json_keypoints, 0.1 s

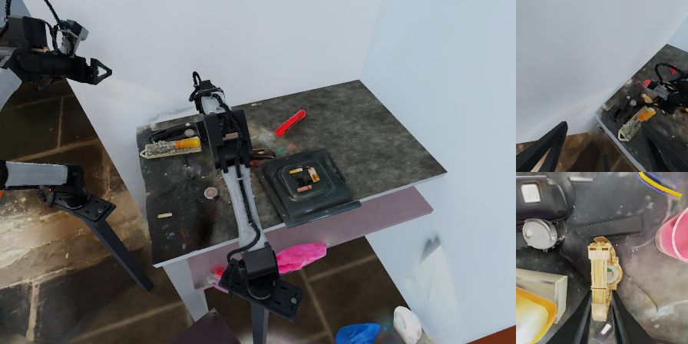R 407 65 25, 21 22 -95, 72 -70 0, 25. L 277 350 312, 84 -2 -54, -1 -100 2, 94. Camera -246 -417 806, 58 27 -77, 42 -91 0
{"right": {"points": [381.6, 39.5, 139.7, 390.6, 81.3, 25.3, 423.2, 49.7, 25.3]}, "left": {"points": [176.1, 352.5, 377.6, 276.1, 293.0, 313.6, 277.5, 406.9, 311.3]}}

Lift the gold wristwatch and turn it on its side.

{"right": {"points": [380.9, 39.9, 139.9, 395.6, 76.3, 25.5, 416.7, 56.3, 25.6]}, "left": {"points": [176.0, 352.4, 377.8, 276.1, 292.9, 313.9, 277.5, 406.9, 311.6]}}
